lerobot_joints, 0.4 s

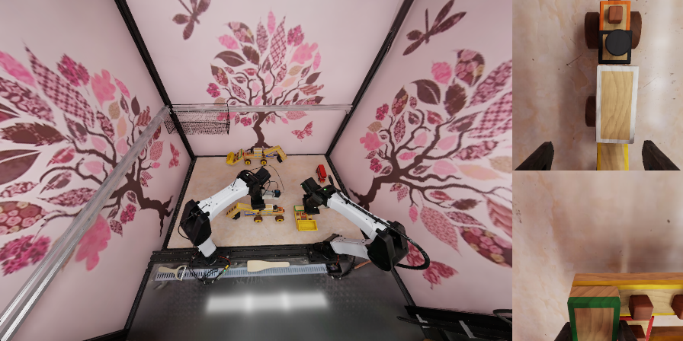R joints 25 70 52 -61 5 116, 210 -223 108, 21 0 -98, -98 2 -21, 30. L joints -45 94 84 -66 9 43, 226 35 161, 6 -27 -96, -100 0 -6, 65. Camera -140 80 871, 64 -3 -77, -4 -100 0
{"right_j1.pos": 25.2, "right_j2.pos": 70.1, "right_j3.pos": 51.7, "right_j4.pos": -60.9, "right_j5.pos": 5.3, "right_j6.pos": 115.8, "right_grip.pos": 33, "left_j1.pos": -45.1, "left_j2.pos": 94.1, "left_j3.pos": 84.5, "left_j4.pos": -66.0, "left_j5.pos": 8.8, "left_j6.pos": 43.4, "left_grip.pos": 70}

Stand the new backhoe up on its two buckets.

{"right_j1.pos": 25.7, "right_j2.pos": 68.7, "right_j3.pos": 52.7, "right_j4.pos": -61.2, "right_j5.pos": 5.8, "right_j6.pos": 116.6, "right_grip.pos": 0, "left_j1.pos": -46.5, "left_j2.pos": 95.8, "left_j3.pos": 82.5, "left_j4.pos": -64.8, "left_j5.pos": 10.7, "left_j6.pos": 41.9, "left_grip.pos": 70}
